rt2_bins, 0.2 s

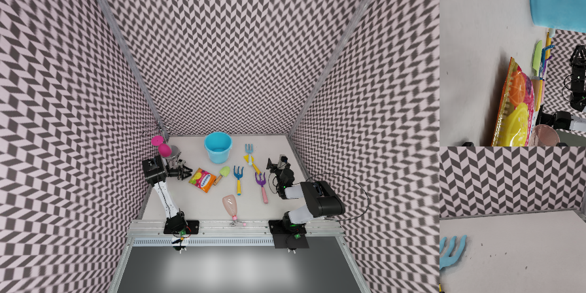R 378 -308 137, 99 -8 -11, -8 -100 -2, 93. L 341 301 34, 17 -94 -31, 7 -30 95, 56. Camera -113 67 888, 64 1 -77, 0 -100 -2

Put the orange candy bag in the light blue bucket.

0 128 128 128 128 128 128 0 126 122 128 128 127 128 103
